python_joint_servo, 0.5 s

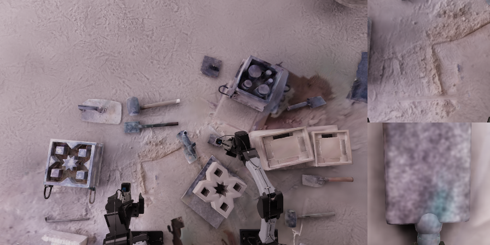R joints 14 141 106 -39 -15 -55, 500 -138 9, 21 31 -93, 94 -33 10, 15. L joints 12 77 100 -85 6 12, 275 351 347, 47 0 -88, -3 -100 -1, 92. Camera 463 191 1377, 12 -6 -99, 1 -100 6
right.servo_j([0.249, 2.455, 1.850, -0.677, -0.254, -0.964])
right.gripper.move(0.015)
left.servo_j([0.214, 1.352, 1.743, -1.480, 0.104, 0.214])
left.gripper.move(0.092)

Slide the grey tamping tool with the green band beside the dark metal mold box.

right.servo_j([0.225, 2.470, 1.977, -0.705, -0.204, -1.072])
right.gripper.move(0.000)
